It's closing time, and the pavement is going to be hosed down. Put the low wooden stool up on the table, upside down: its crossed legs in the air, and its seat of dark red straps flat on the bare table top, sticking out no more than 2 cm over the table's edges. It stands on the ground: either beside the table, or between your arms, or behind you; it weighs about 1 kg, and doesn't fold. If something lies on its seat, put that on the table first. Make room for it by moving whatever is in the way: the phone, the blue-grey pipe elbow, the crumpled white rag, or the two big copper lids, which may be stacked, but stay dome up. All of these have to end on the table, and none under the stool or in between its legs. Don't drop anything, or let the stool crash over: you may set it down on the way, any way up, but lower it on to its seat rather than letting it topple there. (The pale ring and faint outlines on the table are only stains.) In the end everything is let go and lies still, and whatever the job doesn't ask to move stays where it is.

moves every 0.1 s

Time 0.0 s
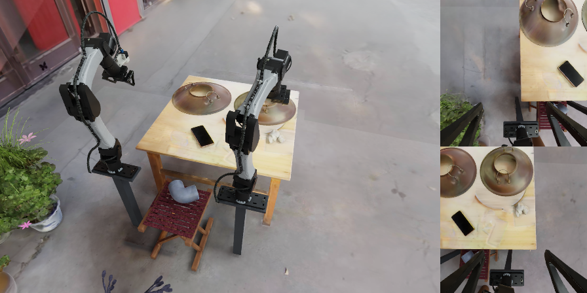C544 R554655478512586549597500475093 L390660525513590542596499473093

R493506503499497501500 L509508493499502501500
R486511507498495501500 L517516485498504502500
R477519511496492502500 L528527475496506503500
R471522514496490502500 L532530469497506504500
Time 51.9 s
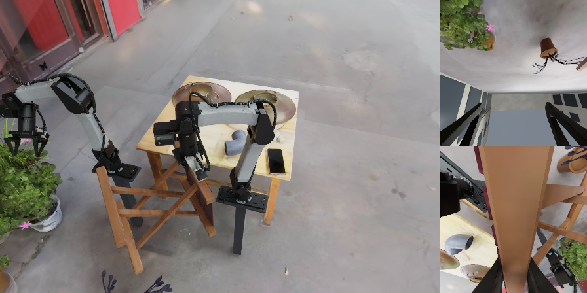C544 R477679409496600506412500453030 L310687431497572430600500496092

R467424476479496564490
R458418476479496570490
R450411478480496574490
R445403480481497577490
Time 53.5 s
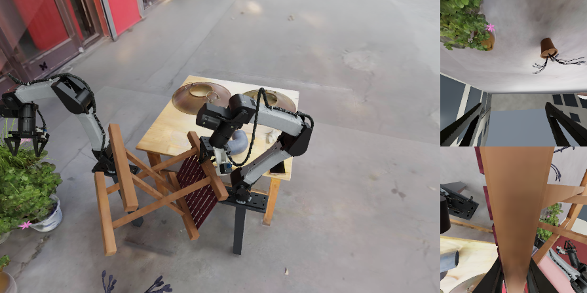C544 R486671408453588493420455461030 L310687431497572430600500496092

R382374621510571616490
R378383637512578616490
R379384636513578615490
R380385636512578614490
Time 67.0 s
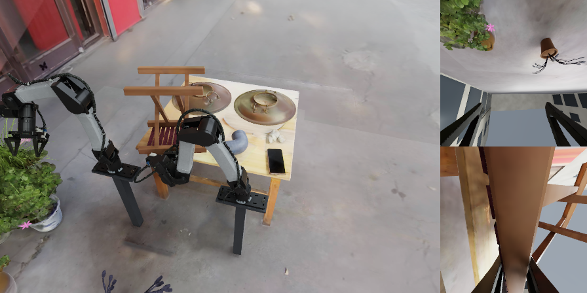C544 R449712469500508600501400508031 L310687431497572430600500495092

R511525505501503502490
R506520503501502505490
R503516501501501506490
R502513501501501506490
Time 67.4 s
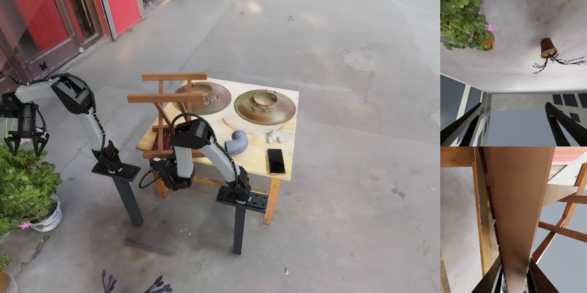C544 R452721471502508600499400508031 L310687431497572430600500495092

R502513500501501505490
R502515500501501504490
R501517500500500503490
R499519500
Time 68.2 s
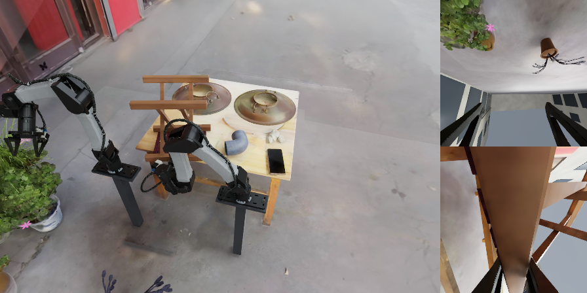C544 R453726471507505600501400505031 L310687431497572430600500495092

R496516500497495501490
R495514500497494501525
R495514500497494501525
R495514500497494501523
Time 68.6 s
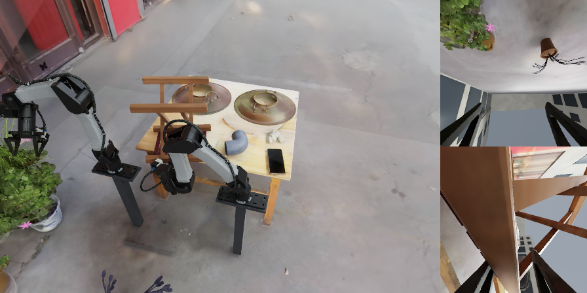C544 R454725471509503600506400503055 L310687431497572430600500495092

R493518500495492496500
R492517500495492494500
R492515500495492493500
R491514501495492493500
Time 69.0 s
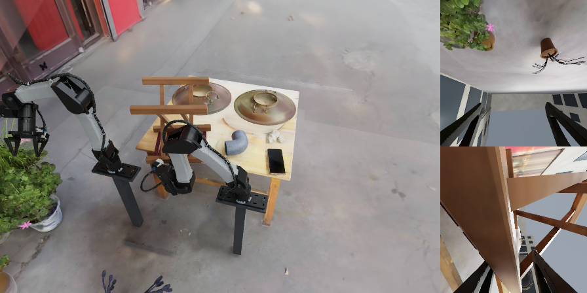C544 R454726471510503599509400503056 L310687431497572430600500495092

R491513493495490492500
R490513486495489492500
R491512476495487491500
R491510468495486491500
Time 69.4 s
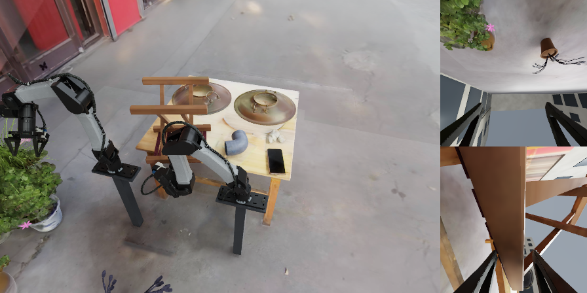C544 R454728467505505600505400504056 L310687431497572430600500495092

R492506468495487492500
R495504472495490494500
R500505482496493494500
R502507490496496493500
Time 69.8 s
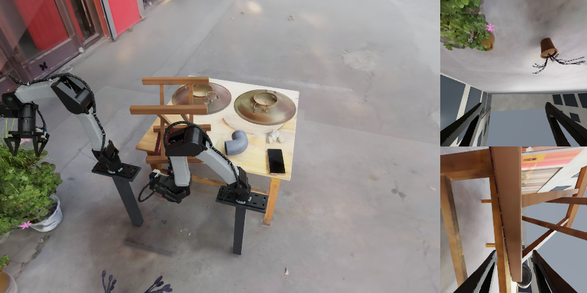C544 R451728460497506600505400506056 L310687431497572430600500495092

R503507496497497493500
R501504497497497495500
R499502497497497496500
R499502497497497496500
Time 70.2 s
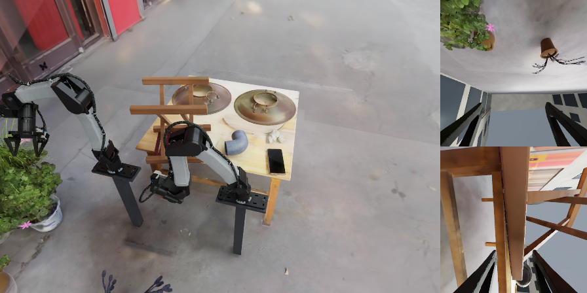C544 R452729459497507600502400507056 L310687431497572430600500495092

R499502497497497496500
R498503497498497497500
R498503498498497498500
R499503499
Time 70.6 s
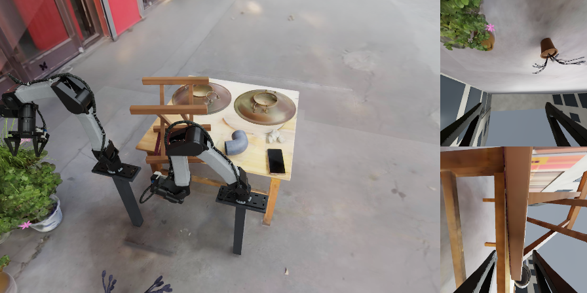C544 R452729459495509600499400508056 L310687431497572430600500495092

R499502500
hold
hold
hold
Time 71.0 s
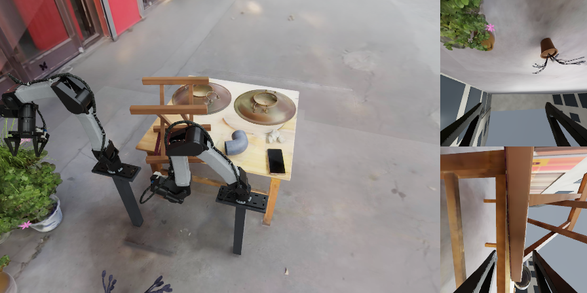C544 R452729458494509599499400509056 L310687431497572430600500495092

hold
hold
hold
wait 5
R492498500499500505500
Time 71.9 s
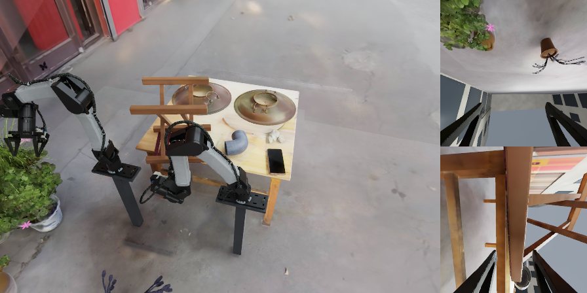C544 R452729458494509599499400509056 L310687431497572430600500495092

R482495500498500509500
R468491501497499517500
R458487501496498523500
R455485501496498526500
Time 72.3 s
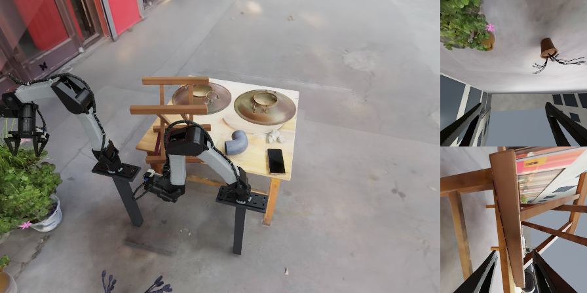C544 R445727458493510599509401511056 L310687431497572430600500495092

R454485501495497527500
R458486502496498525500
R463489502496498523500
R476494509497499516500
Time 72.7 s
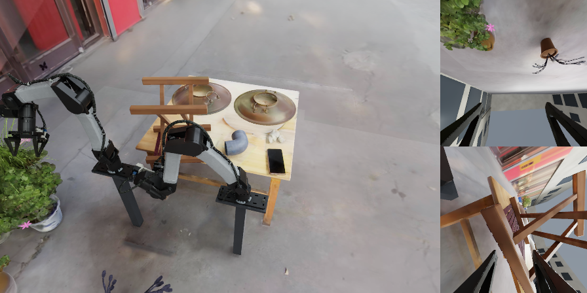C544 R431723458487511599533407515056 L310687431497572430600500495092

R487497516498500510500
R494499525499501506500
R496498533499503504500
R496497536499502503500
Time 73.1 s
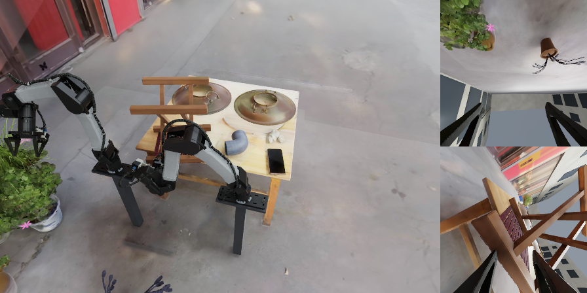C544 R430723465489512599538409516056 L310687431497572430600500495092

R495495535500502503500
R496496538500502503500
R497496541500503503500
R498496542500504502500
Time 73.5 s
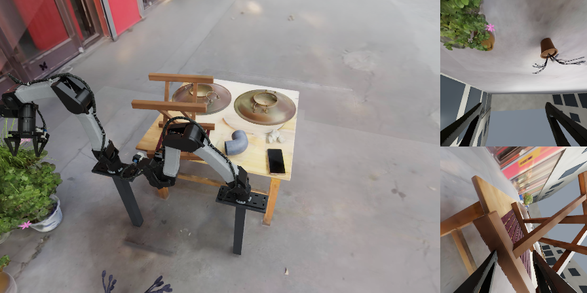C544 R430723474490513599539409516056 L310687431497572430600500495092

R499496541501504502500
R499496538501504502500
R500497535501503501500
R500496529501503501500
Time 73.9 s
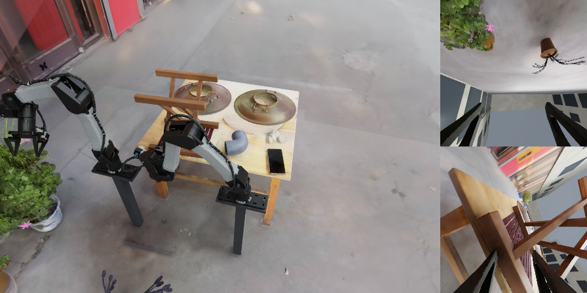C544 R429723484494513599540409514056 L310687431497572430600500495092

R500496525501503501500
R500496510
R500496498500501502500
R502492486500500502514
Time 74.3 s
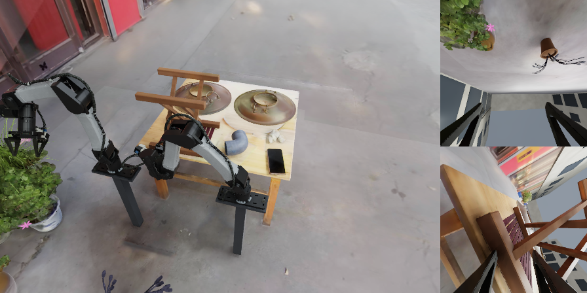C544 R429723486494513599539409514056 L310687431497572430600500495092

R505487476499499502514
R510474468498498502524
R513464466497496502516
R517449471496496505517
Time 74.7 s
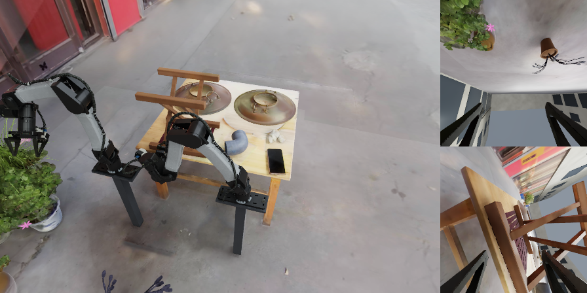C544 R432720477491516598535408518084 L310687431497572430600500495092

R520443474496496506508
R520451478495496504505
R518462480495496502500
R512481488496497500500
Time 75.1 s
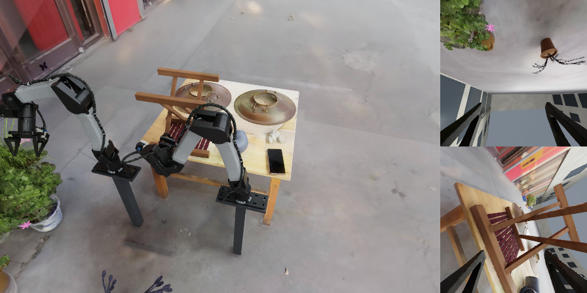C544 R438702469486518597539411522092 L310687431497572430600500495092

R507494493497498499500
R503500497
R500499498
R499496499498499503500
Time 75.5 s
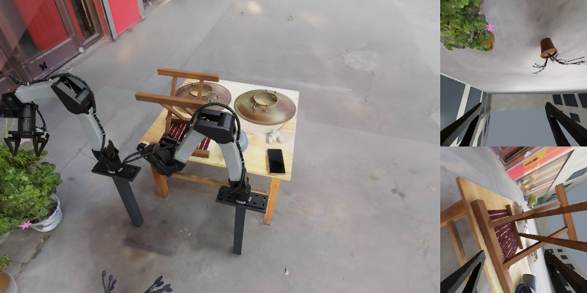C544 R440702468486520597536410524092 L310687431497572430600500495092

R498495499499499503500
R498494499499499503500
R498493499500500504500
R498494500500500503500
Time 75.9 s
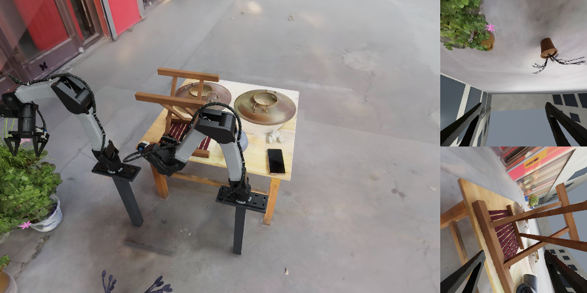C544 R440702468485521597537411525092 L310687431497572430600500495092

R498496500
R499498500
R499498500
R498497500
R499498500
R499498500
R499498500
R499498501
hold
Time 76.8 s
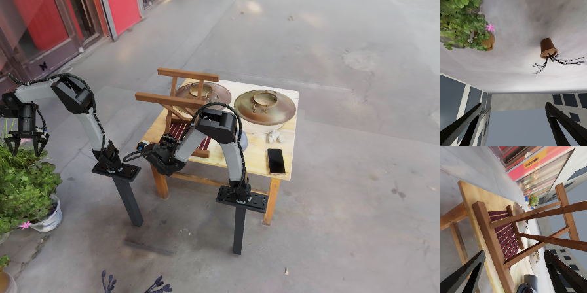C544 R440701468484521597538411526092 L310687431497572430600500495092

hold
hold
hold
hold
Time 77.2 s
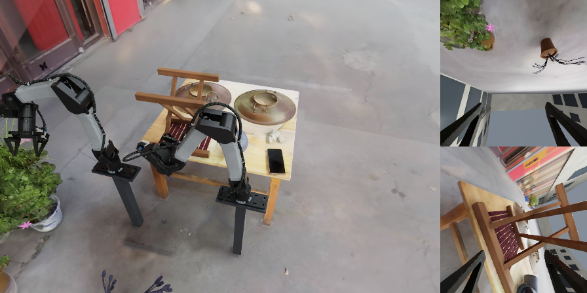C544 R439701468484521597538411526092 L310687431497572430600500495092

hold
hold
hold
hold
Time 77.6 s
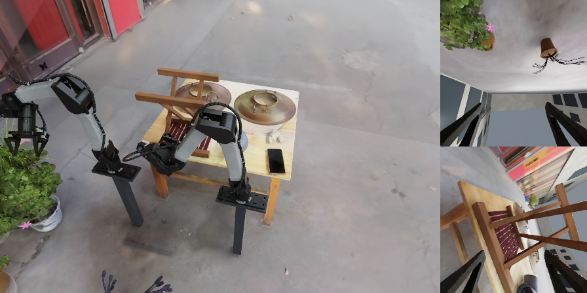C544 R439701468484521597538411526092 L310687431497572430600500495092

hold
hold
hold
hold
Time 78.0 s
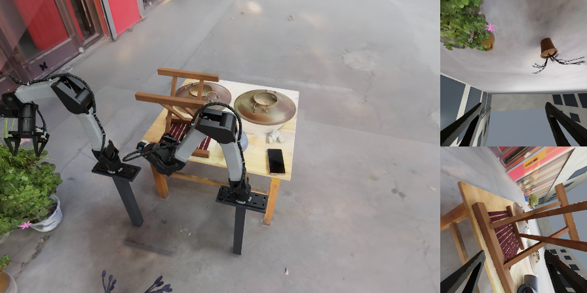C544 R439701468484521597538411525092 L310687431497572430600500495092

done
